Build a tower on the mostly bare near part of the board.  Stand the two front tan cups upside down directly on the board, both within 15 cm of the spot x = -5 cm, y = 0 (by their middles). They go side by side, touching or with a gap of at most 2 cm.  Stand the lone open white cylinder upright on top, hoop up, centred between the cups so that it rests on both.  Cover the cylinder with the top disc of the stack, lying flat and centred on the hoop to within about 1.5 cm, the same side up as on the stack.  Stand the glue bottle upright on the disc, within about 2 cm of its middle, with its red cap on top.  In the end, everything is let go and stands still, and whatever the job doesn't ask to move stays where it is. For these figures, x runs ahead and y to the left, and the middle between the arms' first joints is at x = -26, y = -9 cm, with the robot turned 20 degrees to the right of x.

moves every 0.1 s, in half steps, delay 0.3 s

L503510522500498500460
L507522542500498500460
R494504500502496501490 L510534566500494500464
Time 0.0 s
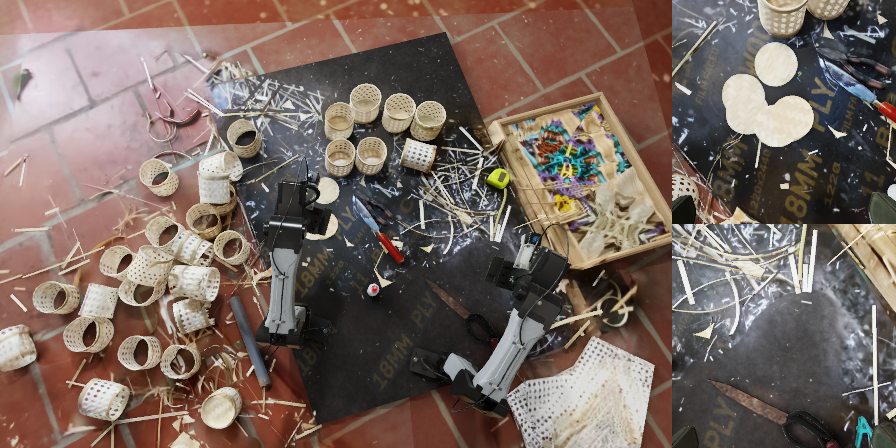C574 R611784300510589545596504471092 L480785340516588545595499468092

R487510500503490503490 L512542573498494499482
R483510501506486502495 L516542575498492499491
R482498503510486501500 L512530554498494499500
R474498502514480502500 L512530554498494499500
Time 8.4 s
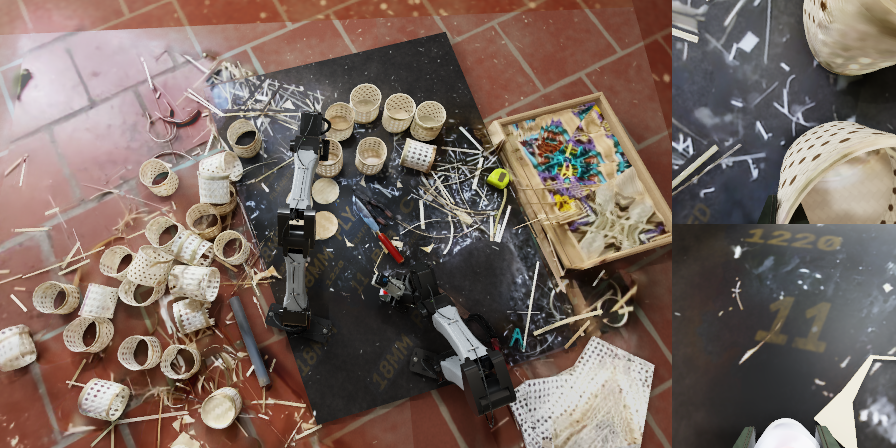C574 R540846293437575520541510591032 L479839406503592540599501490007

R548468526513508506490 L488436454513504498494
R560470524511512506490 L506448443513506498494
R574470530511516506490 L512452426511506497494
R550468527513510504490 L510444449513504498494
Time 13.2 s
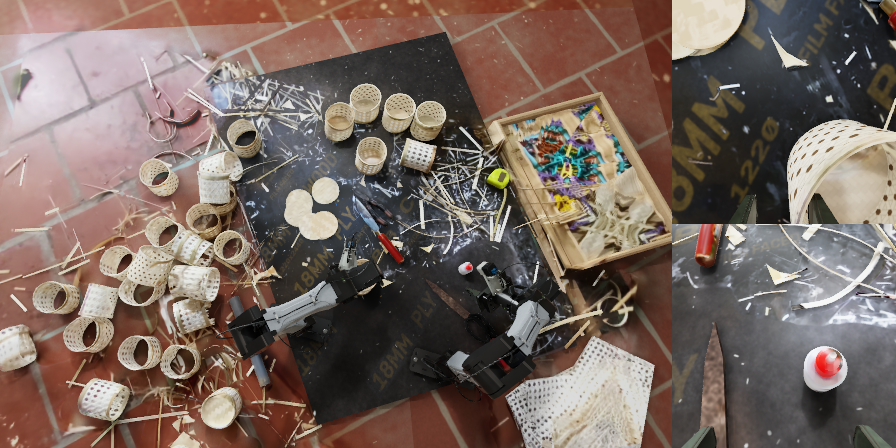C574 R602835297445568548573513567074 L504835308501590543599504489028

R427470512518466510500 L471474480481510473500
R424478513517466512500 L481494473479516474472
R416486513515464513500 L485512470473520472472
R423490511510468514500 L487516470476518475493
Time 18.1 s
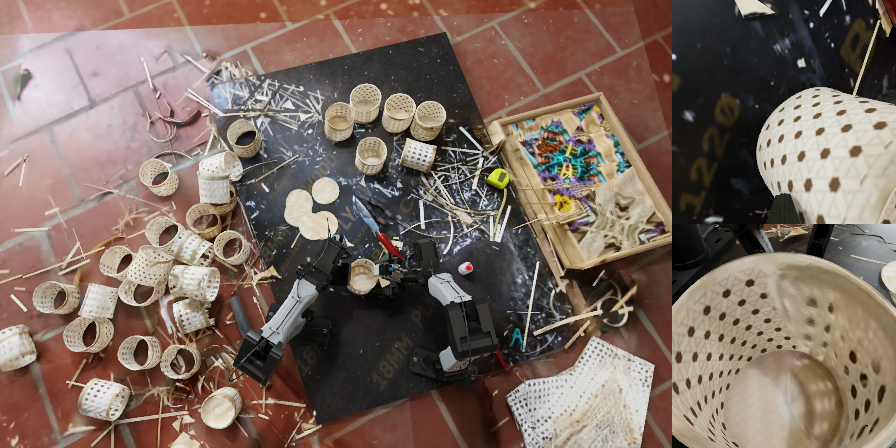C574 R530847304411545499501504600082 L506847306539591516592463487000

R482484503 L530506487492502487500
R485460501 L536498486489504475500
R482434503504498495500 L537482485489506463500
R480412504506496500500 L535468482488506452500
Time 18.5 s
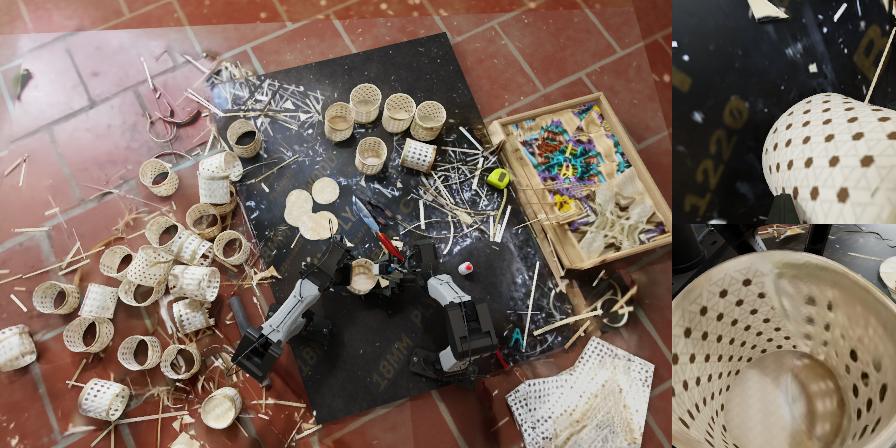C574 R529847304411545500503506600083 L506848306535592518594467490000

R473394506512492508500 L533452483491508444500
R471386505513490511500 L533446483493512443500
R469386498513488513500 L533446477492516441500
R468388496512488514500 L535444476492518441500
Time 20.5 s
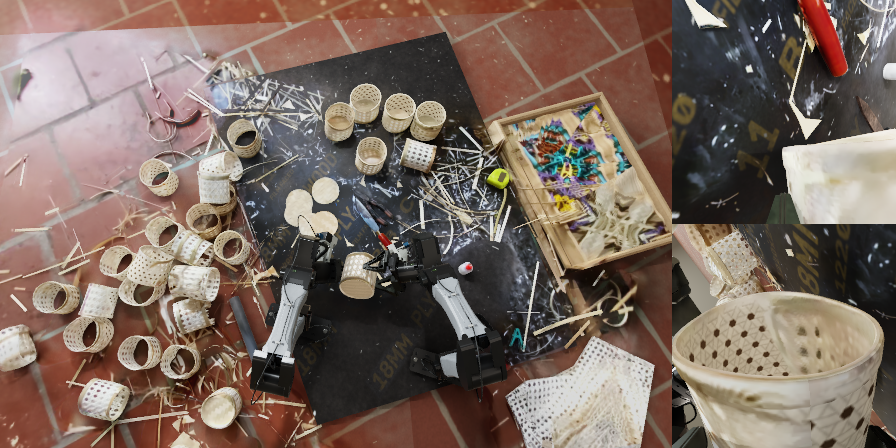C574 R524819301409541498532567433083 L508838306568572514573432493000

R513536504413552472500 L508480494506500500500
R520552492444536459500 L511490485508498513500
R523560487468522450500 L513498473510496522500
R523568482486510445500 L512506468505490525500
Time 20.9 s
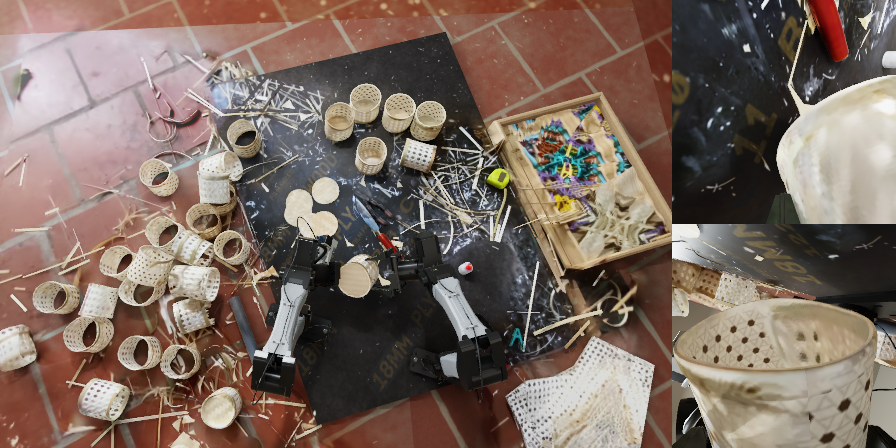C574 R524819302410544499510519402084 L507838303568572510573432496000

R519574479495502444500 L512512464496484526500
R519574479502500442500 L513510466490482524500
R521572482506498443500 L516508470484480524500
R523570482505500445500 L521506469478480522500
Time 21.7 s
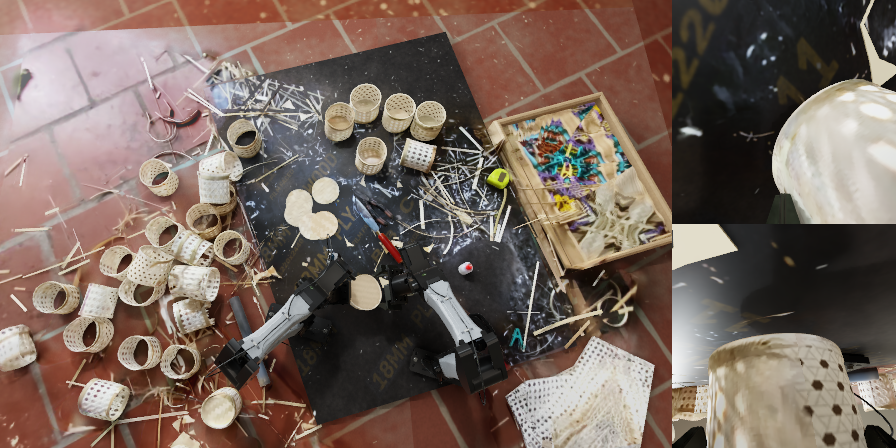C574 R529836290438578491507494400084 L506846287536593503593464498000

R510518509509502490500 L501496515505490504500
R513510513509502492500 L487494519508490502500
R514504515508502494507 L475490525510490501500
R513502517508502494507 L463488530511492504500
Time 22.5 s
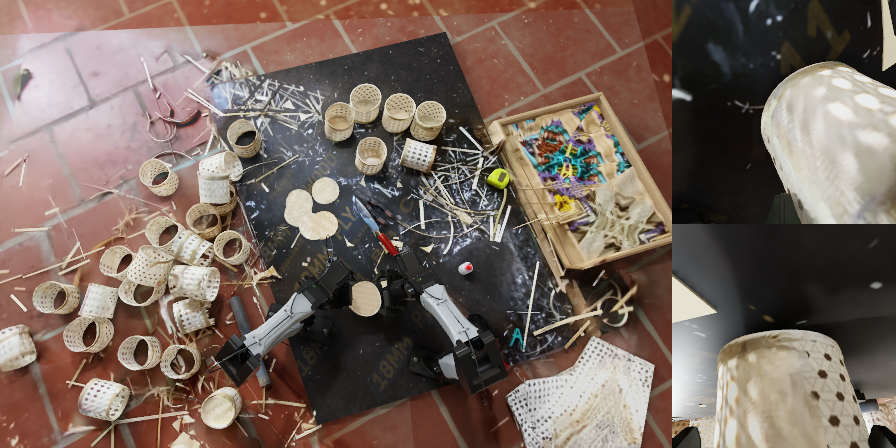C574 R531842289444583491506494400090 L505844284538592496592462506000

R539454536523494501500 L478480529515498511500
R533456536521494500500 L477486526513494513500
R529462533518496502500 L477488526512492514500
R526466531518496502500 L477492526512492514500
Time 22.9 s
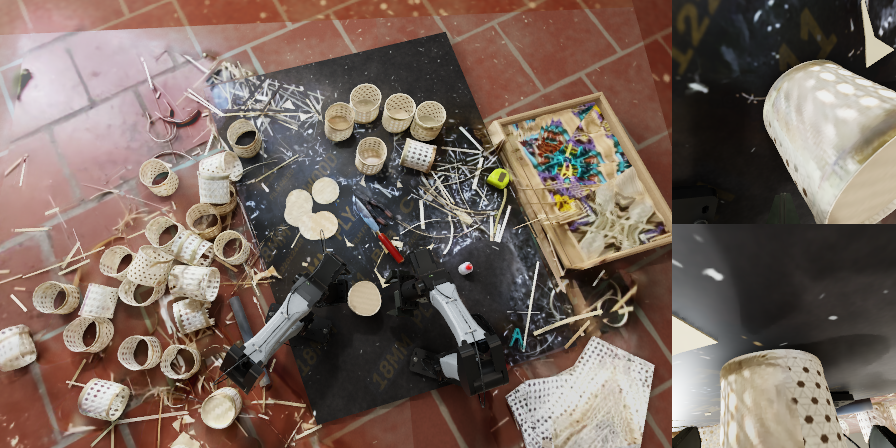C574 R540839288446583490504490401090 L504837286541591496591460504000

R522470528519496500500 L477494526512492514500
R520470528517496499500 L475496525512492514500
R523470526517498499500 L475494524512492514500
R522470528517498499500 L477494524512492514500
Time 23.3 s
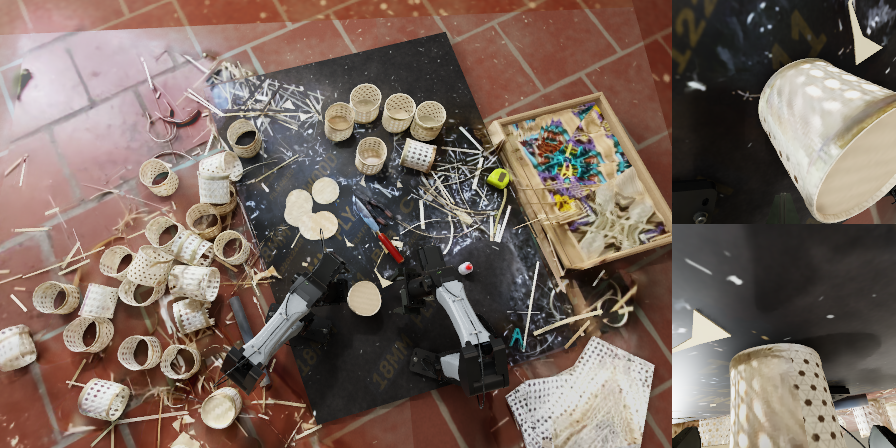C574 R543837289445583490505491401090 L504835286541591497591459503000

R519472527517498499500 L477496526512492514500
R515474526517498499500 L477500524512490514500
R511478525515498499500 L475502524511490516500
R511480525515500499500 L475504524511490516500
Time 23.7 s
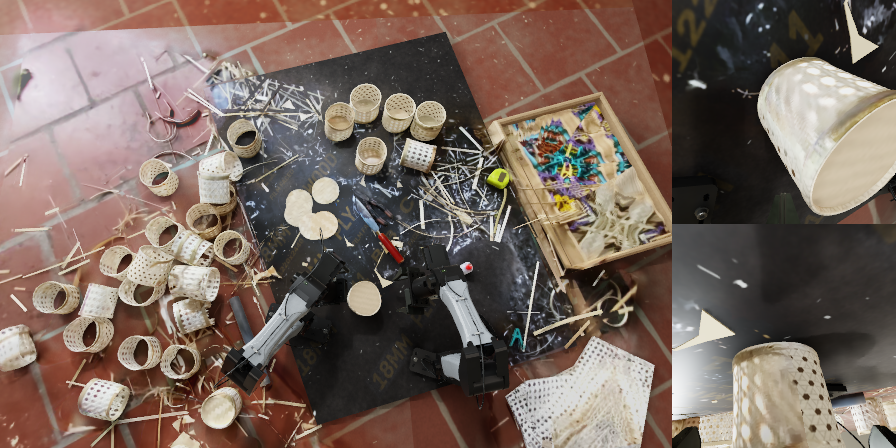C574 R546835289445583490505491400090 L504834286542591497591459502000

R509480524515500499500 L475504524511490516500
R509480524513500498500 L477506524511490516500
R508484520511500497500 L479506520510492514500
R507492511508500496500 L482506517507494511500
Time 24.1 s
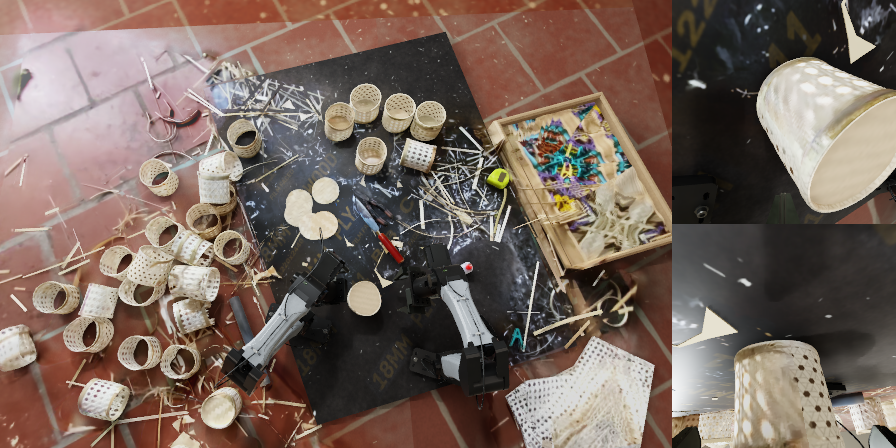C574 R546834290444583491505493400090 L503833287541591498591459502000

R507500504 L486504512506496508500
R506502502 L491502508504498506500
R504502501 L496502505
hold
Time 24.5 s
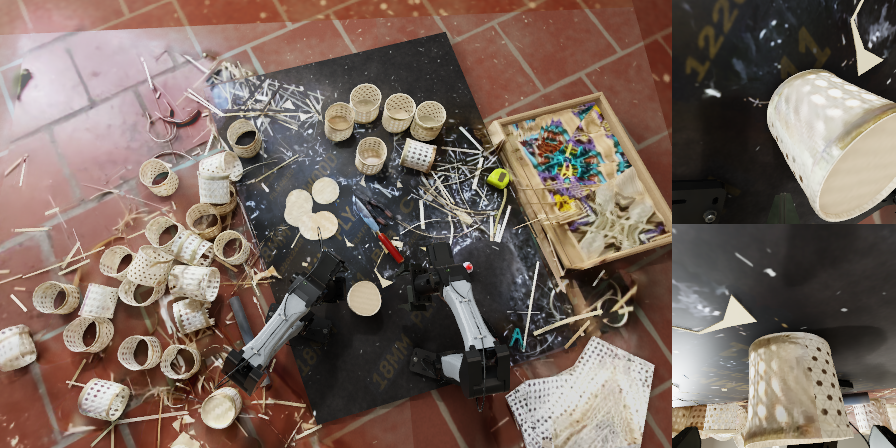C574 R546832292444583495506498400090 L501834289537593502593463504000

hold
hold
hold
R500500500525462502500 L497484516502502501500
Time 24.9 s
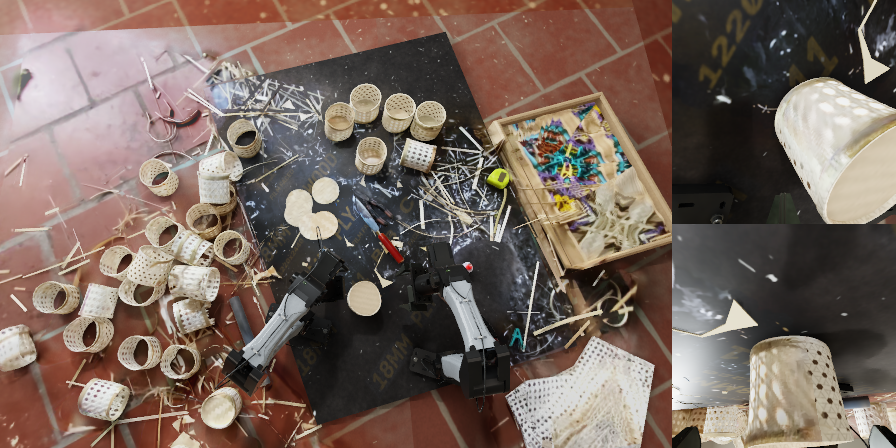C574 R547833292446584495506498400090 L501834289536593503593464504000

R500500500549426505500 L489466532506504502500
R500500500561408505500 L489456553511508506534
R500500500563406506500 L491458566513512506534
R498500499561408505500 L491462573514514509520
R498500499559410507500 L496476577514516509500
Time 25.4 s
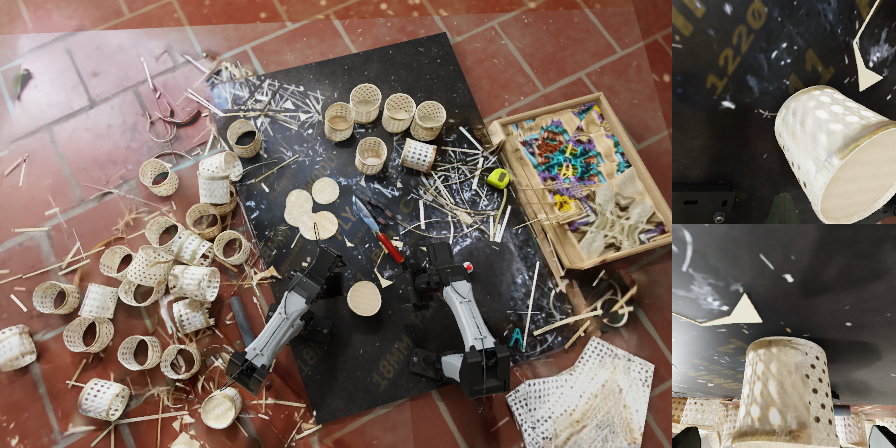C574 R547832292445584496530515406090 L499829294535594506594465505015

R498500499557412506500 L504486579514516509500
R498500499557414506500 L509494583514514509500
R498500499545432504500 L509494564513512506500
R499500497543434504500 L508496566513510506500
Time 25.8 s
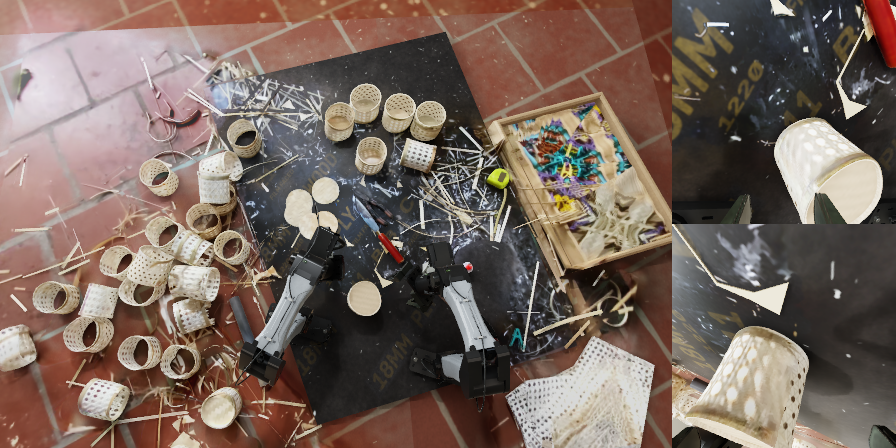C574 R547833291444583496565540435090 L499824307531595510595469499034

R499500497545430504500 L509494575513508506500
R498500499551422506500 L511494588515508507500
R498500499542436505500 L506498567510508508500
R498500499542434505500 L506498567510508508500
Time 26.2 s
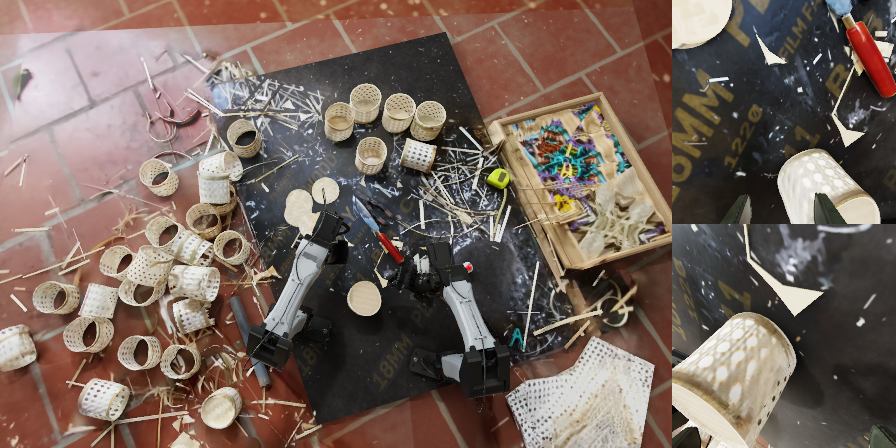C574 R548833291444583496580552471090 L501822319529595514596472492034

R499500497544432506500 L507496576513508506500
R498500499549424505500 L511496590515508507500
R497500497541438505500 L507500568510508508500
R496500499542436505500 L507500568510508508500
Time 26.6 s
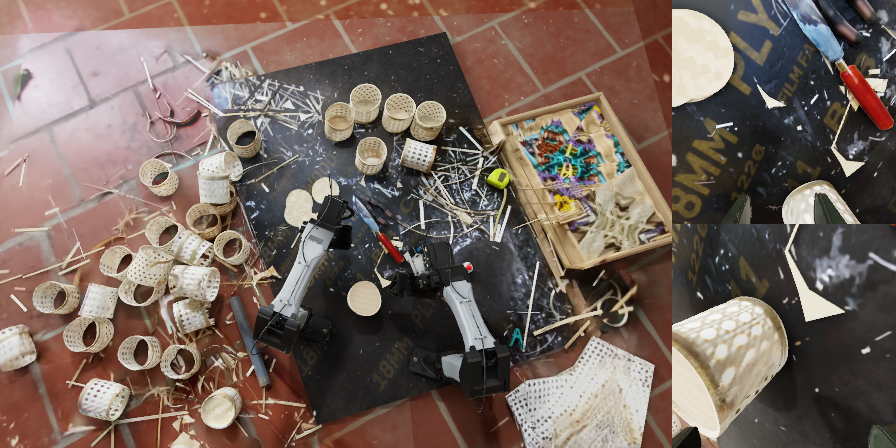C574 R548833291444583495582556510090 L503821332527594519596475488034

R497500497544430506500 L507496574513508506500
R497500495548422507500 L511494590515508507500
R497500497540436507500 L506500567510506508500
R496500499542436505500 L507500570510506508500
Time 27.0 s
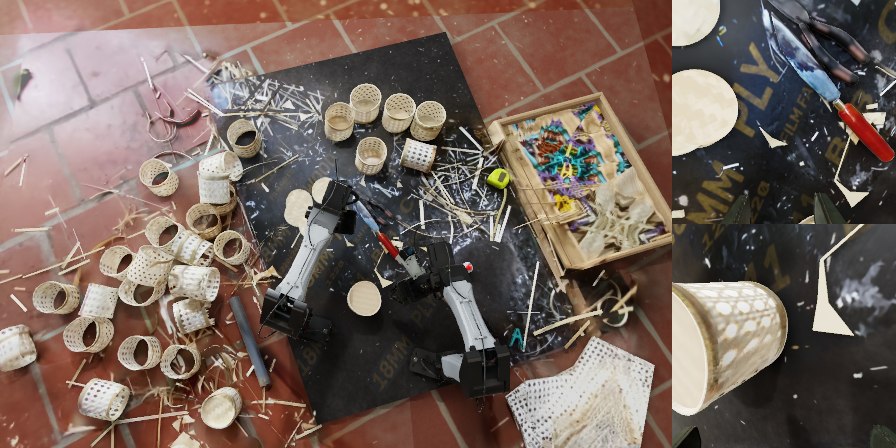C574 R549833291444583495572552547090 L505820344525594524596479483034

R494500498544432506500 L507500576510506508500
R495500496548424507500 L510498592512508508500
R496500494538436506500 L504504571510506508500
R495500496540434507500 L507504570510506508500
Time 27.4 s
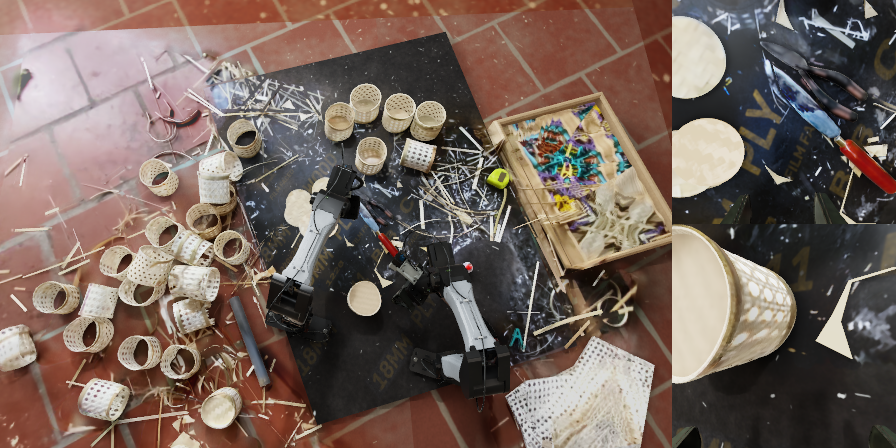C574 R550834291444583494550539577090 L507819356523593529596483479034

R494498498544430506500 L507500576512508508500
R494500498548424507500 L510498592512508508500
R494500498540438507500 L504504571508506507500
R493500502526458511492 L505506569508506507500
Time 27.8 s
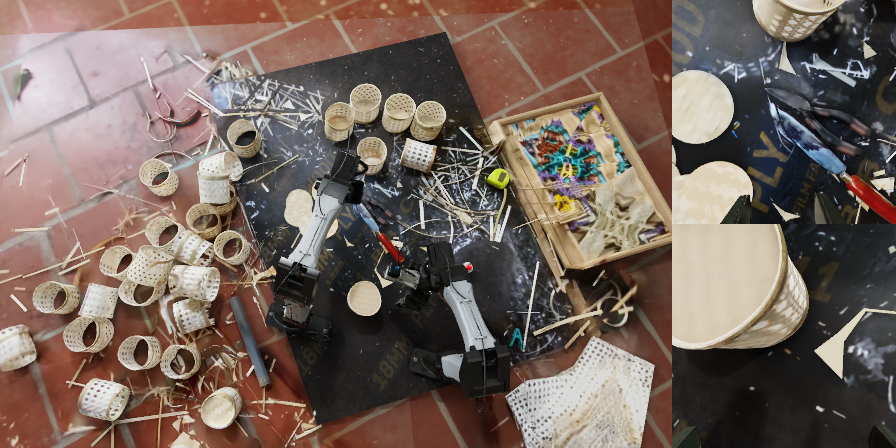C574 R550834292445583493520521596090 L510818368521592533596487475034

R489500507513476513492 L506504573510506508500
R486500510503488516500 L508504587512508508500
R484500510499494516500 L502512566506506508500
R479502518494496523500 L502516564505506510500
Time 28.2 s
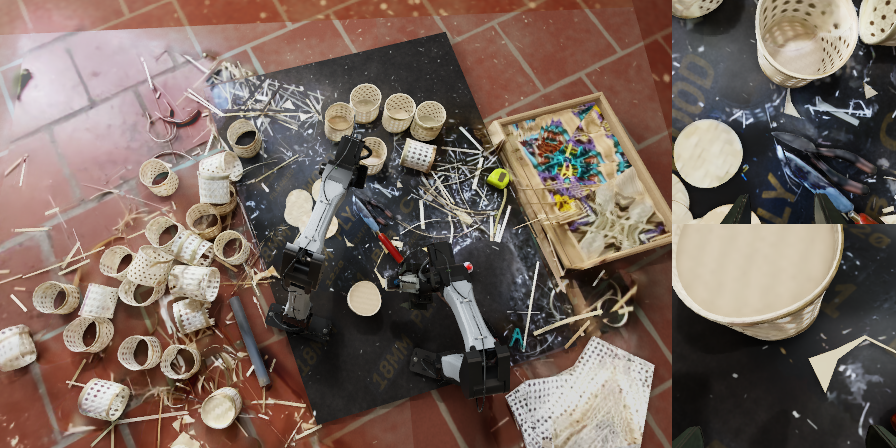C574 R550834293445583494495505600083 L512816381520590539595491472034

R473502531494496532500 L504514571507508511500
R469502536495496536500 L508514578510508509500
R465500543494496544500 L502536559506506508500
R462496545493496546500 L496552539502504507500
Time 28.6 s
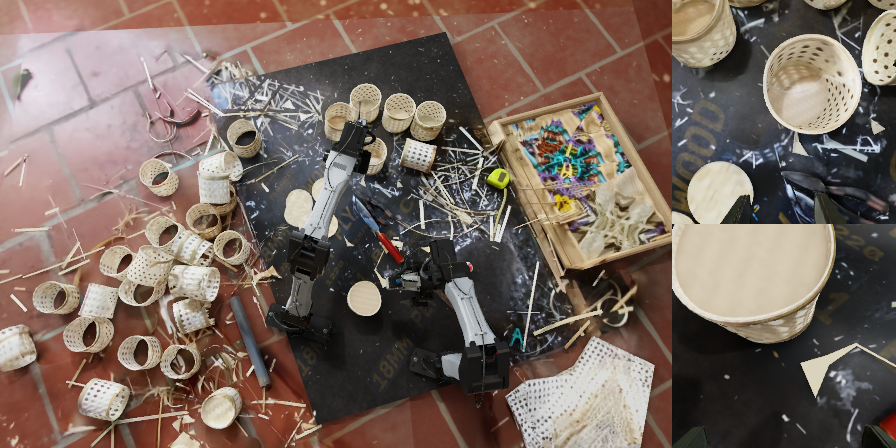C574 R549834296440579492493504600083 L514815393519588544595495468034

R465496537495496541500 L494548523
R467494529496496539500 L494548511496502505500
R472492529497498535500 L493554502492500504500
R474494529497498535500 L492558499492500506500
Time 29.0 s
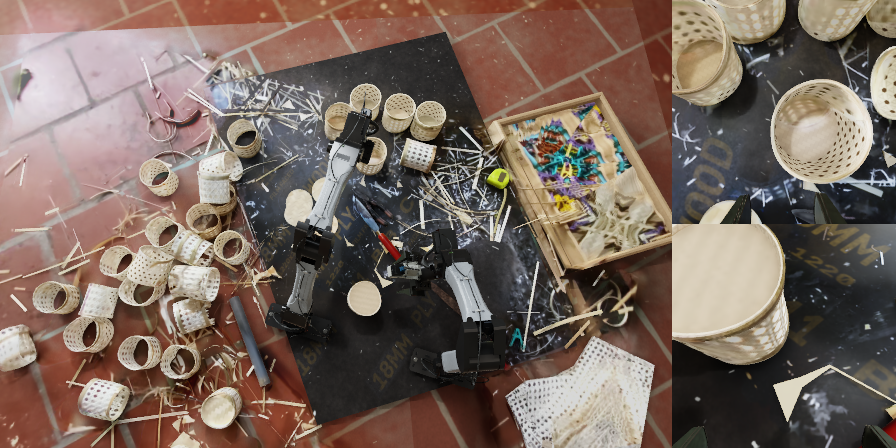C574 R546835303428568490492506599083 L515816402519585549594499466034

R475496524496500530500 L492556498490500505500
R479498520497500528500 L492550498492500504500
R483498513497500522500 L494546498492500504500
R485500514496500520500 L493544496492500504500
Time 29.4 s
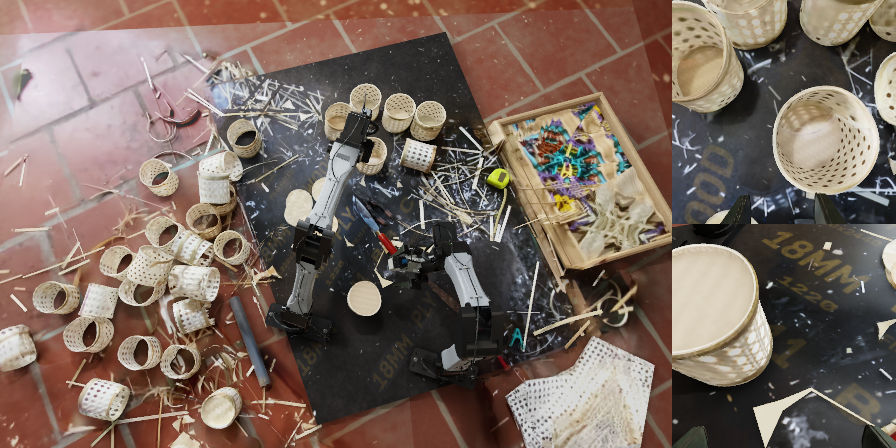C574 R544835307420559489490505599083 L515819402518585549594499466034

R484500516495500522500 L492538498492500504500
R484502518495500522500 L493538496492500504500
R486502512494500519500 L493536496492500504500
R487502506495500515500 L494530498495500503500
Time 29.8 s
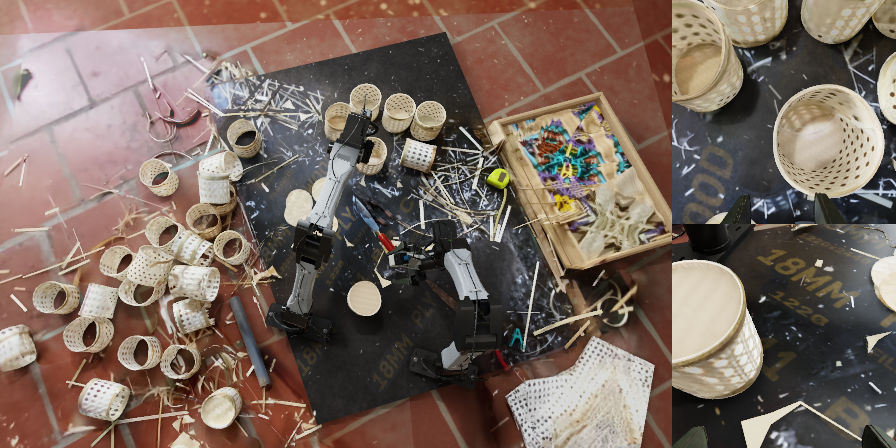C574 R542834310416554489490504599083 L515820402518585549594500466034

R491502503496500513500 L496522501
R491504501494500511500 L497514501
R491504501494500511500 L498508499
R493506502494500511500
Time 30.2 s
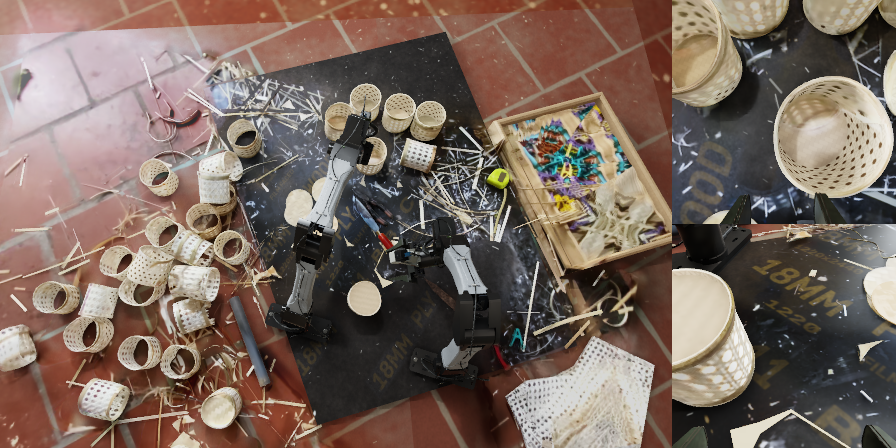C574 R542834311414550489489503599083 L515823402517587547594500466034

R494504500495500509500
R496500499496500505500
hold
hold
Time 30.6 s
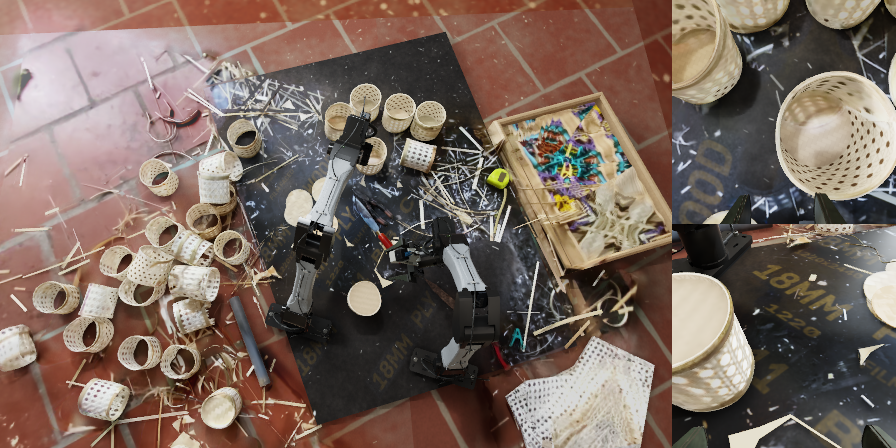C574 R541835311413547488489505599083 L514825402517587546594500466034

hold
hold
hold
L504512514
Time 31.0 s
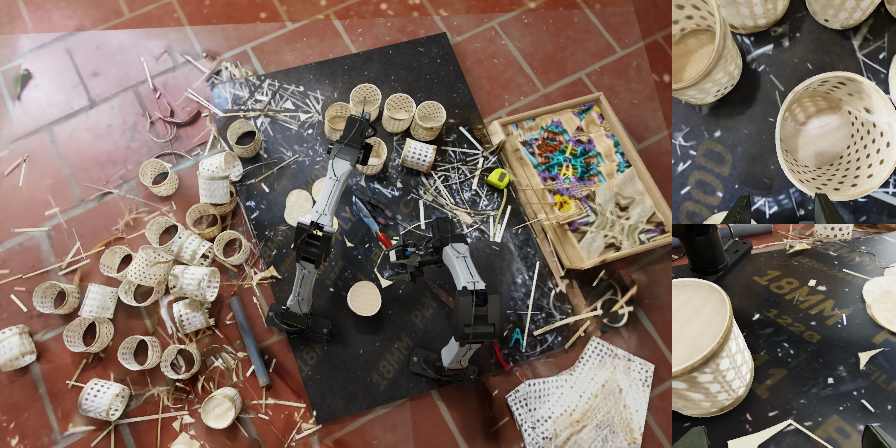C574 R540834311412546488489505599083 L514825402517587546594500466034

L507526530
L512548546
L515554557
L515536551
L511528537
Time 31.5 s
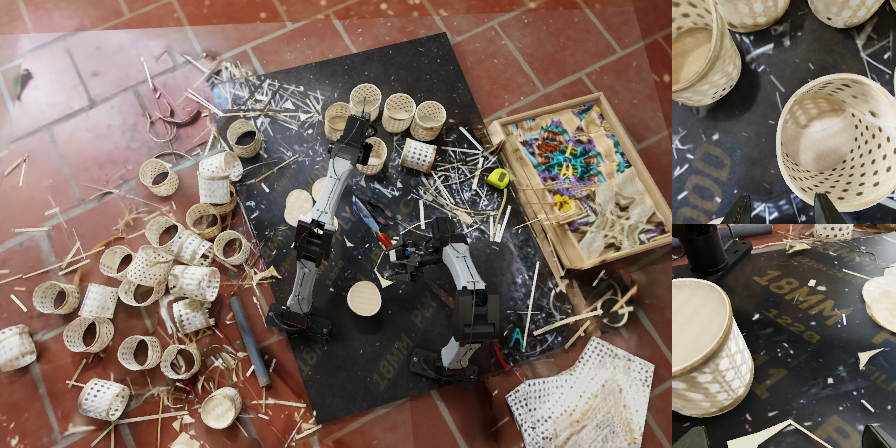C574 R540834311412546488489505599083 L515830404516588545594500466034

L510526528507500498500
L508524520
L504536508
L502534501496500501466
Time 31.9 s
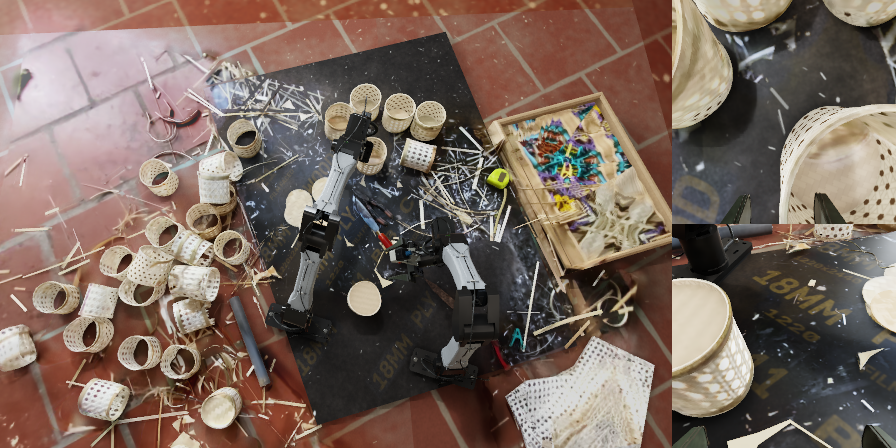C574 R540834311412546488489505599083 L516839411517587546594500466034

L499524496496500501466
L501512498498500499490
L501510498498500499494
L501510498498500499494
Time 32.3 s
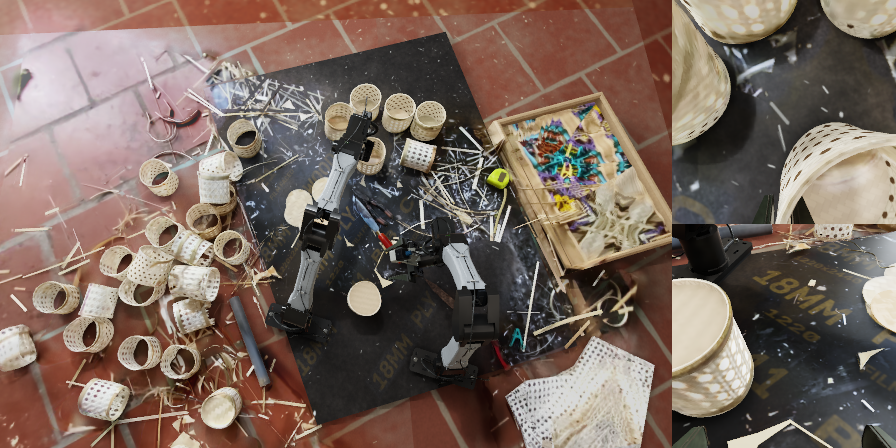C574 R540834311412546488489505599083 L517842412517587546594500466007

L501510498498500499494
L502482501503500499494
L503454505507500498494
L499434485503498499494
L493412464501496498494
L493396458503496499494
L491398443508492496494
L490414427510490495494
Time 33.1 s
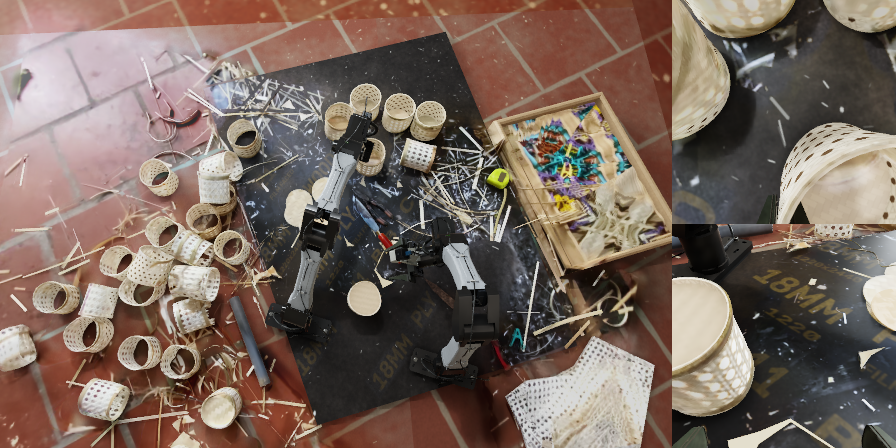C574 R541835311412546488489505599083 L516842409515589543594500466007

L487432416509488497494
L495444439509488497494
L499452439509490497494
L500460430508490494494
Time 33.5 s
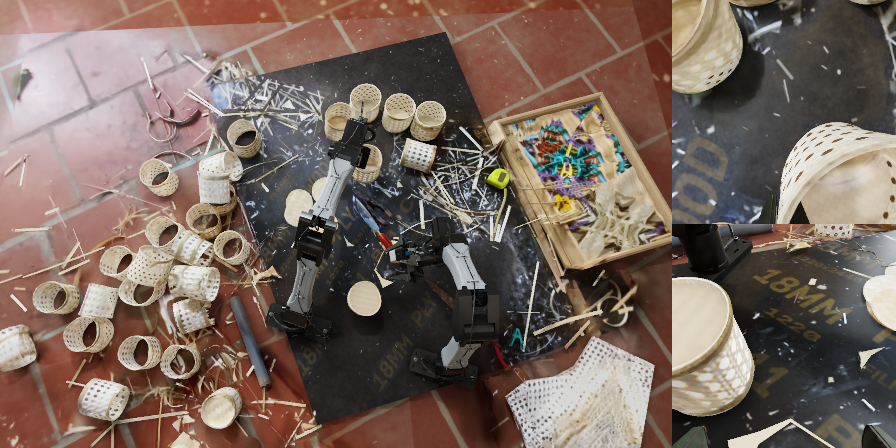C574 R541835311412546488489505599083 L511834399513589543595501470007

L494462414508488496494
L500454437510490495494
L500452437510488495494
L497460432510488495494
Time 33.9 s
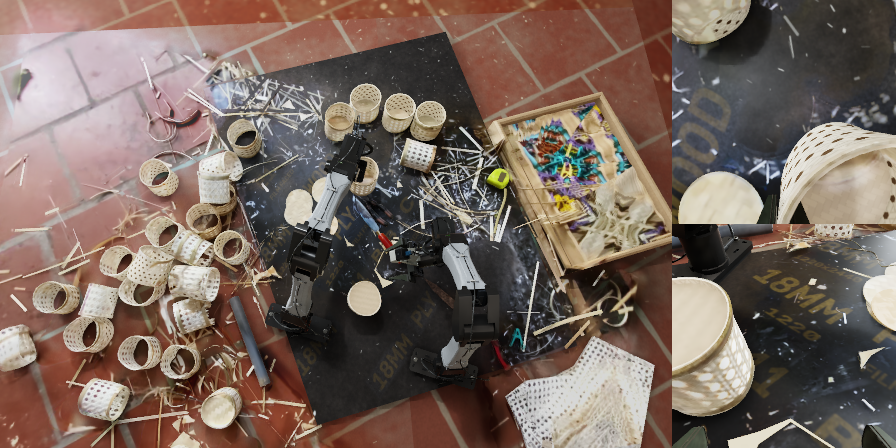C574 R541835311412546488489505599083 L508834387510590543597501475007

L492466415508488496494
L497464438509490497494
L496462440510488495494
L494468433510488495494
